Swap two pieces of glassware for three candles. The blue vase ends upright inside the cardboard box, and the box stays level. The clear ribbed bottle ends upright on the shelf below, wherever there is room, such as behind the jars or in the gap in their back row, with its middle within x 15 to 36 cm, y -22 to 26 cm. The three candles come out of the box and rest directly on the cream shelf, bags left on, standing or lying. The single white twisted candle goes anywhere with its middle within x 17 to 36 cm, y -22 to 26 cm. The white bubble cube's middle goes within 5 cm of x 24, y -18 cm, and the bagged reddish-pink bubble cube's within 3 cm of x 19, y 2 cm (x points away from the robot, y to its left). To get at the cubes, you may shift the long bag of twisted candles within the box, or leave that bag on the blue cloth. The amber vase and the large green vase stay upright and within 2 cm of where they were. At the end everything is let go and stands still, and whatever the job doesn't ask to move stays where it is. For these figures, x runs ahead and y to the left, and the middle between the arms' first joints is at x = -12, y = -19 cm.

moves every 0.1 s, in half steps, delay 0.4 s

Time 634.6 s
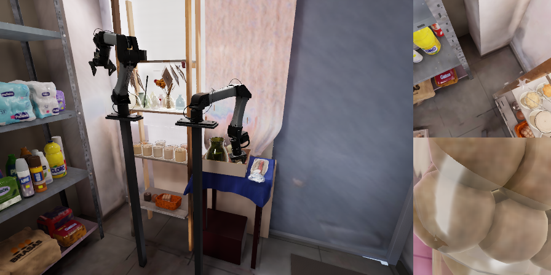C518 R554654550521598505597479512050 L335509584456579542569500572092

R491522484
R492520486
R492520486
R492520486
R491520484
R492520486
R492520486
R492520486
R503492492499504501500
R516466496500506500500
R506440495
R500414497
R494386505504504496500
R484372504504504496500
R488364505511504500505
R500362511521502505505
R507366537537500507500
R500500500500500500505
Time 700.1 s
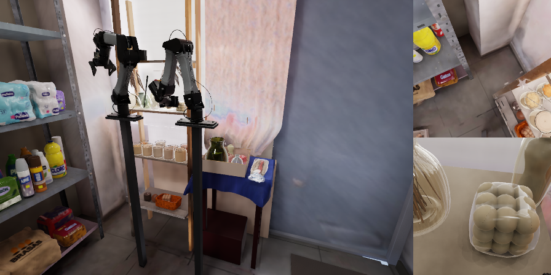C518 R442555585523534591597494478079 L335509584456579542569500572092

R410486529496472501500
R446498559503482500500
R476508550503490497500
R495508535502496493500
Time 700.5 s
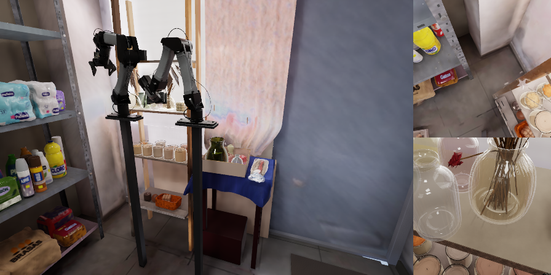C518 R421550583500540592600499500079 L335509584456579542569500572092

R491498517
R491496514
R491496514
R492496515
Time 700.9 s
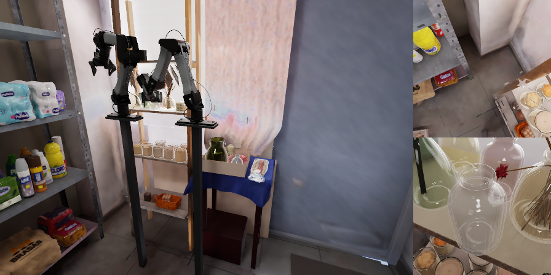C518 R412549588491540591599500510079 L335509584456579542569500572092

R492496515
R494494514
R494494514
R494494514
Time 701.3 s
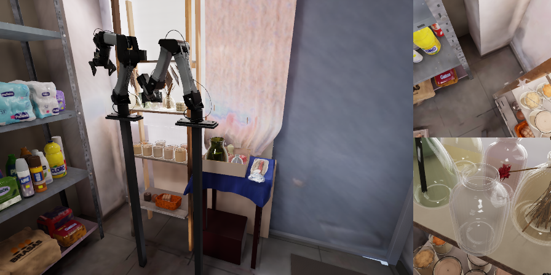C518 R412550588490540591599498512079 L335509584456579542569500572092

R494494514
R494494514
R495496513
R500498508
R500500506
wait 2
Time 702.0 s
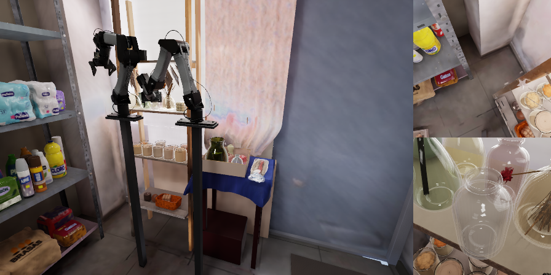C518 R411549589490539591599499512079 L335509584456579542569500572092

R496504531494504500500
R492508556492506500500
R492510570492506500500
R492512562493502498500
R494512544494500497500
R496510534494498497500
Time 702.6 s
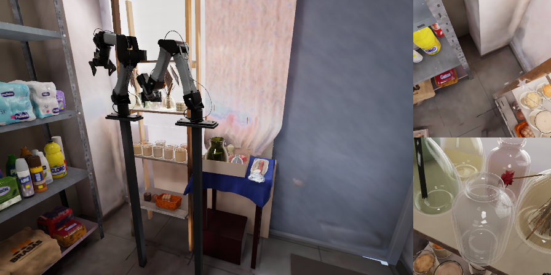C518 R410549593491540591599498510079 L335509584456579542569500572092

R496508528
R496508525
R498508521
R498510518
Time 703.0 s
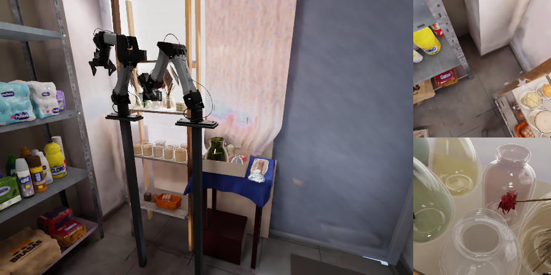C518 R409550603494542590600499507079 L335509584456579542569500572092

R499510517
R499508517
R501508513
R500504506499500499500
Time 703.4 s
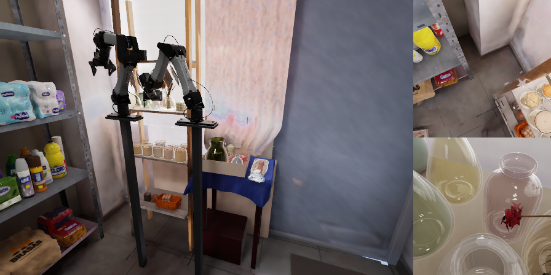C518 R409550608493543590600500507079 L335509584456579542569500572092

R501502501500500500500
R501502499500500500494
R501502499500500500494
R501504499499500499488
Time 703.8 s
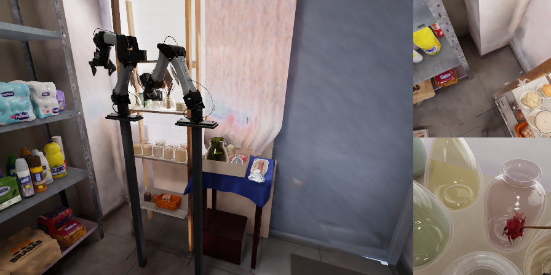C518 R409550610493543590600500508079 L335509584456579542569500572092

R501504499499500499488
R501504499499500499488
R501504499499500499488
R501504499499500499488
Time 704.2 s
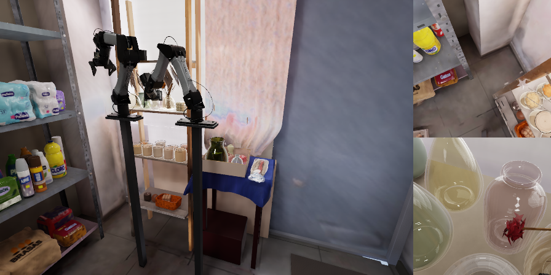C518 R409550610493543590600500508071 L335509584456579542569500572092

R501504499499500499488
R501504499499500499494
R501504499499500499494
R501504499500500500494
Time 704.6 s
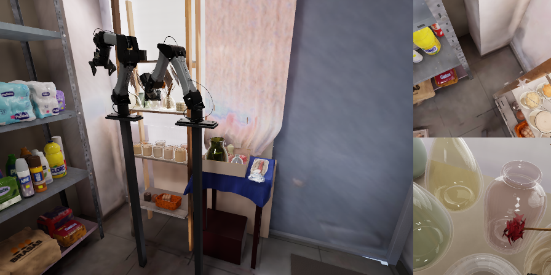C518 R409550610493543590600500508059 L335509584456579542569500572092

R501502499500500500504
hold
R501504499
hold
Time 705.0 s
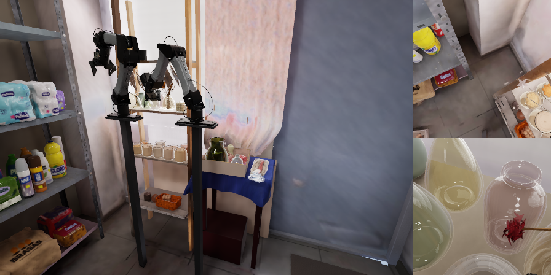C518 R409550611493543590600500508059 L335509584456579542569500572092

hold
R501504499
hold
R501504499
R501504499
R501504499
R501504499
R501504499
R505482476
R510462455500502500500
R514460424
R513460403
R510464384507504504500
R514466377508506506500
R525504398507508504500
R534532425508508506500
R544570459506506503500
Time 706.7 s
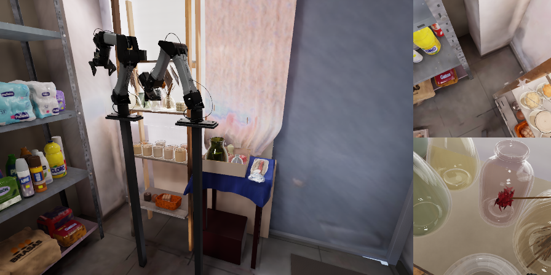C518 R411550599493546589599496509059 L335509584456579542569500572092

R552600479502502496500
R557626494499500487500
R559632502499498482500
R549618529505498482500
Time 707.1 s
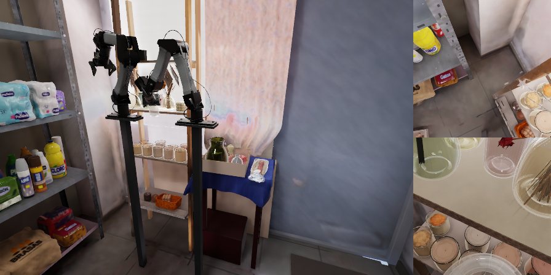C518 R413557583491546588599496512059 L335509584456579542569500572092

R535606547511496482500
R523600557521500478500
R510594564528504474500
R487588559535512473500
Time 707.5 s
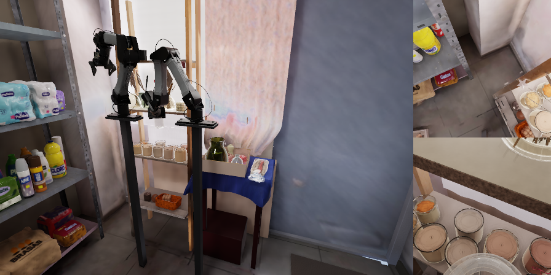C518 R421578582492545589599495512059 L335509584456579542569500572092

R474582554539520472500
R467556555539530477500
R467534558539538483500
R483510573537544493500
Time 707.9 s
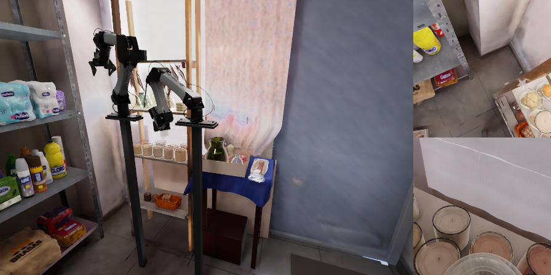C518 R424598591494535593599487511059 L335509584456579542569500572092

R504500586533548500500
R536504597523540504500
R563508611514532509500
R574506609507524513500
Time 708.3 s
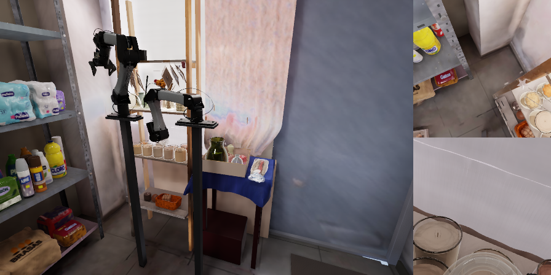C518 R420612600506519598597478498059 L335509584456579542569500572092

R564500601505516517500
R545490592506508524500
R534486589506504527500
R528500577503504530500
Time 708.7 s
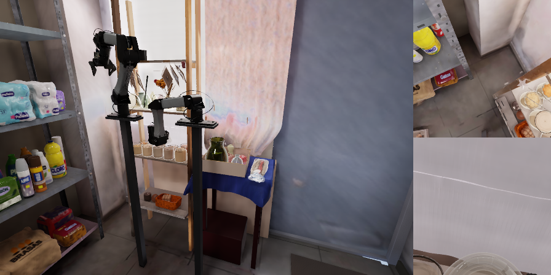C518 R424615617527505596595482475059 L335509584456579542569500572092

R527512567500506530500
R517528550499506528500
R509540539498504527500
R499542528495504524500
